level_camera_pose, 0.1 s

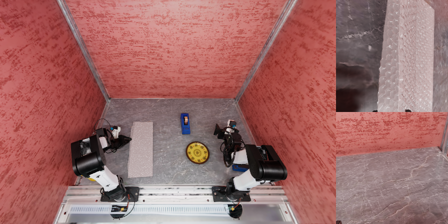R 385 763 496, 10 19 98, 99 4 -11, 94. L -258 851 435, 60 61 52, 67 -74 8, 24. Camera 887, 1 78 63, 100 -1 0
R596691374510519598599504489094 L435713359560561552567426508024

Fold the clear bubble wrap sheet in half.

L432706358556566551573432508055
